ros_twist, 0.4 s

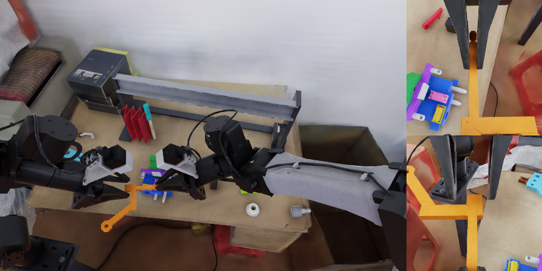R 168 93 152, -32 88 -34, 94 34 -1, 8. L 141 167 172, 22 -66 -71, -95 -32 0, 33. Camera -49 -39 673, 57 10 -81, 17 -99 0

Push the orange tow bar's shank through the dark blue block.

right_twist: {linear: {x: 0.000, y: 0.000, z: 0.000}, angular: {x: 0.00, y: 0.00, z: 0.00}}
right_gripper: {position: 0.000}
left_twist: {linear: {x: 0.000, y: 0.000, z: -0.001}, angular: {x: 0.00, y: 0.00, z: 0.00}}
left_gripper: {position: 0.033}
